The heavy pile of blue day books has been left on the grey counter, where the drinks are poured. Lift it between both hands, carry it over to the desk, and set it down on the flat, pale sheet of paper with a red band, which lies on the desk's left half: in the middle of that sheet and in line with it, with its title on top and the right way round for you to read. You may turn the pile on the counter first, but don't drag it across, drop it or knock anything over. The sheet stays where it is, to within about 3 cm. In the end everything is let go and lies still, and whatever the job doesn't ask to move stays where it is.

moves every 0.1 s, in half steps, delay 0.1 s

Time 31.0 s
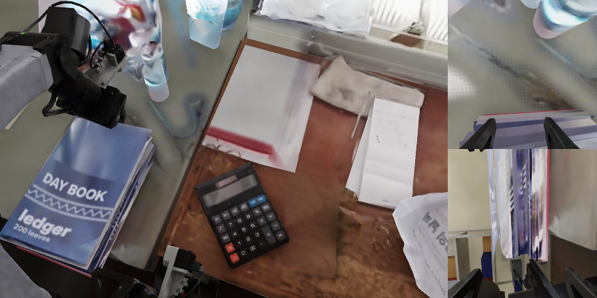C565 R454661272425523563521597491092 L444660348513597520593496462054

L482516470476496516500
L500508515486498515500
L499494511485498513500
L494480506491498511500
L487444498497496503500
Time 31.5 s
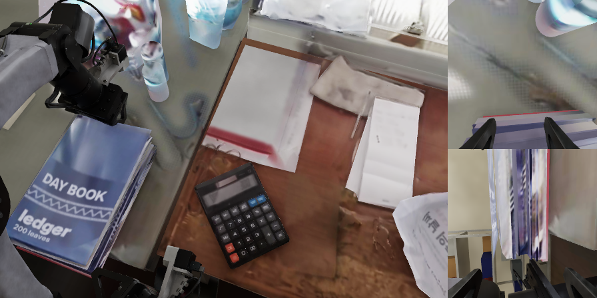C565 R454661272425523563521597491092 L444661349512598513593494463054

L481416500501494496500
L468396499503486476509
L456382493506478458509
L444390480507472441515
L443394471510468430510
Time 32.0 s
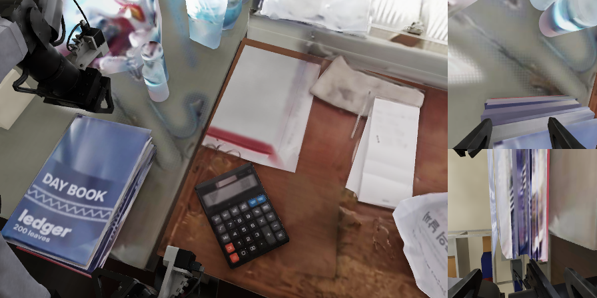C565 R454661272425523563521597491092 L438651348523597511594480473065

L448414466514468424515
L451436463518470423510
L462474451516470424515
L470500449514470424510
L486516454515472433505
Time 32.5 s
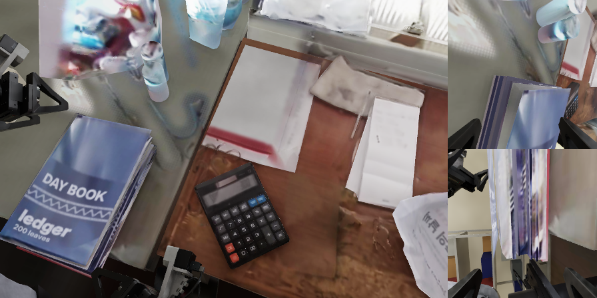C565 R454661272425523563521597491092 L423645339560577524579439499089

L492522467518474444500
L500518481517482461500
L503514491513488475500
L501502504514494490500
L500500508511498496500
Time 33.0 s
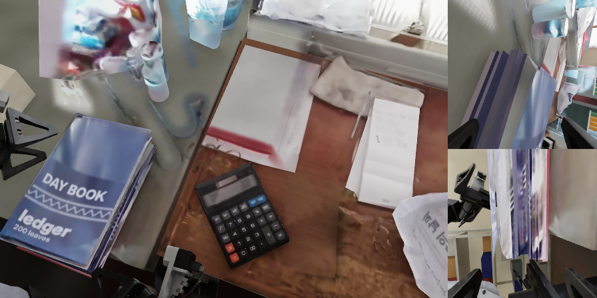C565 R454661272425523563521597491092 L422652329576555535554417512091

L497496511510500499500
L497496509509500501500
L497496509507500502500
L496498507507500502500
L496498507507500502500
L496498507507500502500
L496498507507500502500
L496498507507500502500
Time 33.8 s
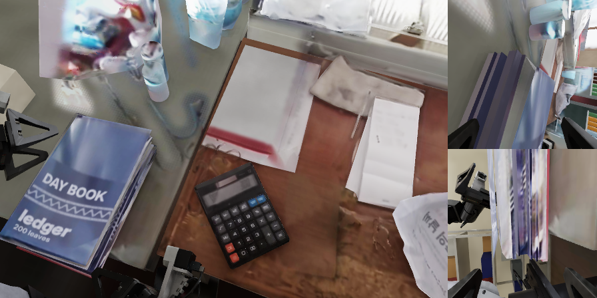C565 R454661272425523563521597491092 L422652329577553537553416511091

L496498507
L497498505
L497498505
L497498503
L499498502
L499498502
L499498502
L497498503
L497498505
L499498502
L499498502
L499498502
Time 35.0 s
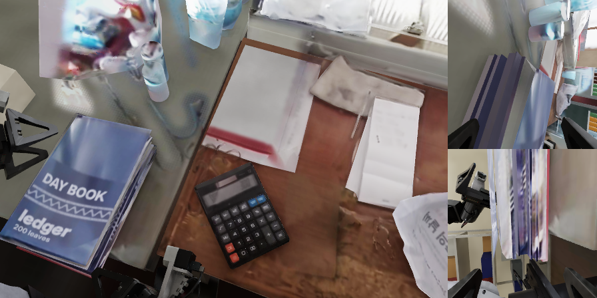C565 R454662272425523563521597491092 L422652330576552538553416509091

R490498503502500501500 L499496502
R479494506506500505500 L499496502
R464496517506500506500 L499496502
R454496527505500509500 L499498502
R460500527505502511500 L499496502
R467506523506502513500 L499498502
R483522514503502510500 L499498502
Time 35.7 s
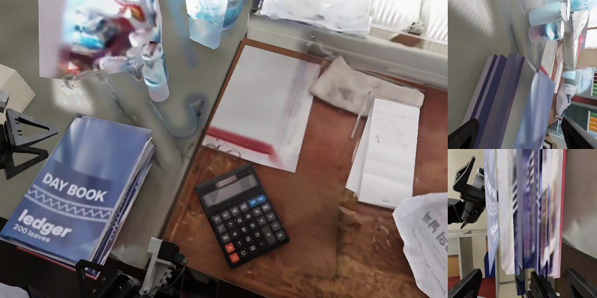C565 R446662276424518563518598493092 L422652330576552538553416509091

R490530507502502508500 L499498502
R492522509502502506500
R488520510
R483516514499500502500
R477514515499500502500
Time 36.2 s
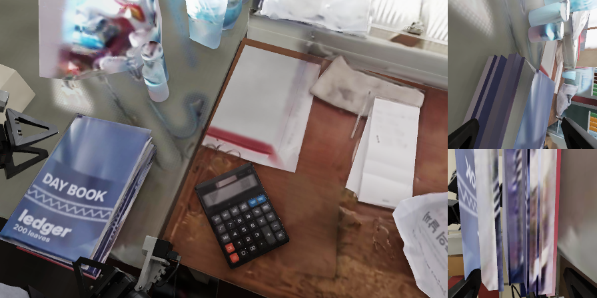C565 R442666278424512563512599496092 L422652330576552538553416509091

R476512518
R474512518498500501500
R477510515
R481514514497500497500
R484514509497500497500
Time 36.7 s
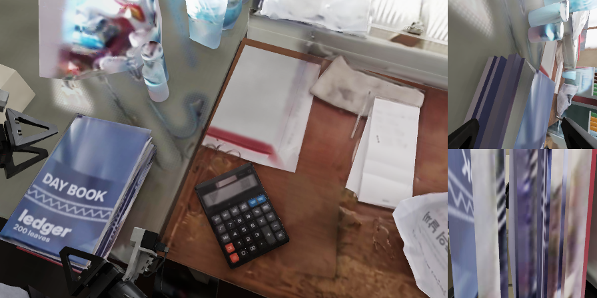C565 R437664282423506564507600498092 L422652330576552538553416508091

R482512510
R489518504494500495476
R494520502494500494476
R498504499497500497487
R498496499497500497490
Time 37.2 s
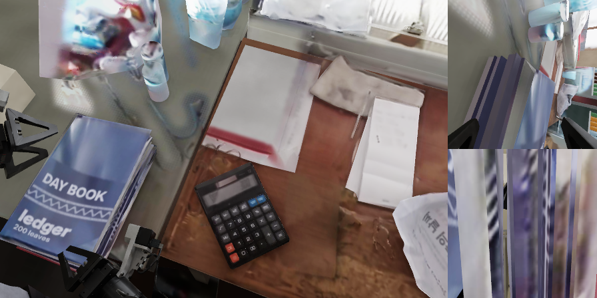C565 R435665283423507564507600497079 L422652330576552538553416508091

R498490499499500498490
R498484499499500498490
R498484499
R498486501
R498486499
R498486499
R498486499
R498486499
R498486501
R498486499
R500488500
R500488500
R500488500
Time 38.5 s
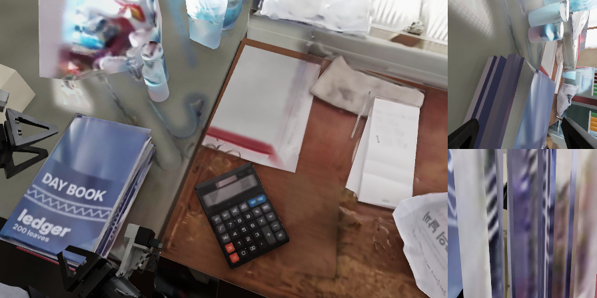C565 R435664283423508564508600497079 L422652330576552538553416508091

R500488500
R499488498
R499488498
R500490500
R500490500
R500490500
R500490500
R500490500
R500490500
R500490500
R499490498
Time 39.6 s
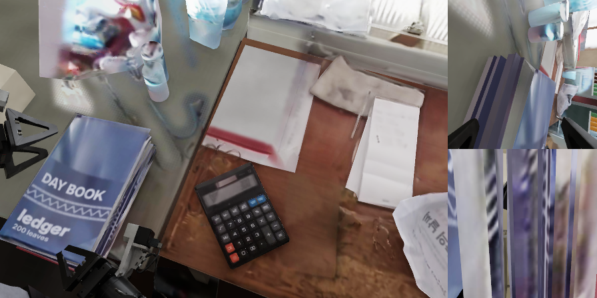C565 R434664283423509564509600497079 L422652330576552538553416508091

R500490500
R502492499
R502492499
R502492499
R502492499
R501492498
R502492499
R502492499
R502492499
R502496499496500501490
R502498499492500500490
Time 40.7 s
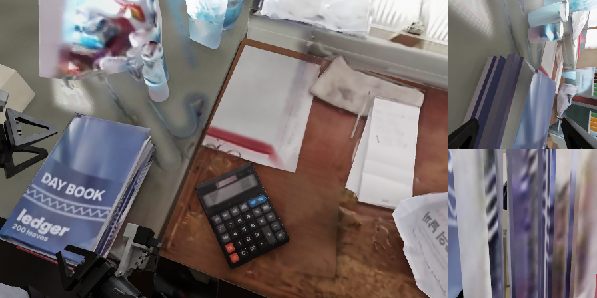C565 R434664283423510564509599496079 L422652330576552538554416508091

R503490503484500503490
R504480505479498506490
R507466510472500511490
R510456514465500517490
R512446517461500522490
